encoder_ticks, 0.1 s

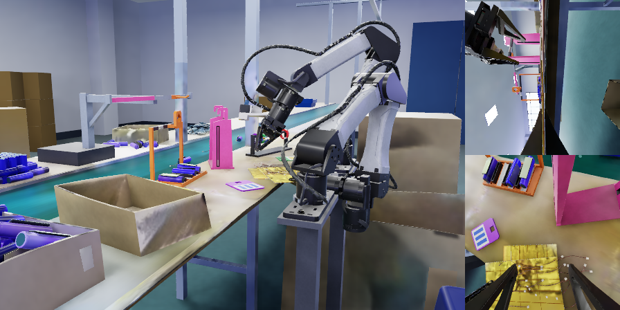R joints 23 61 30 -28 -11 3, 225 -90 72, 39 38 -84, 43 -88 -20, 74. L joints -113 149 50 -80 -78 -89, 91 14 4, 98 -18 0, 0 1 -100, 1. Camera -165 1025 258, 39 -90 -18, -92 -39 0
2307,2745,2391,1735,1917,2080,74,762,3747,2612,1138,1164,1034,1

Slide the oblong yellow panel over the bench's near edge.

2307,2745,2391,1735,1917,2080,74,761,3746,2614,1137,1176,1033,0
